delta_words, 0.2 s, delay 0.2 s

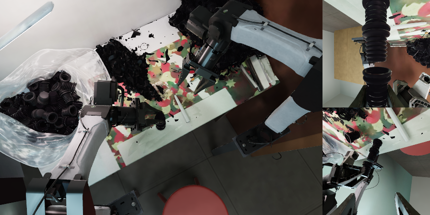R 85 618 255, -45 71 -54, 89 32 -33, 59. L -7 669 171, 91 41 8, -9 1 100, 29. Camera 798, 0 96 29, 100 0 0

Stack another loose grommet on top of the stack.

R right 0 tipaway 0 close 1 L right 2 down 8 tipaway 0 close 4
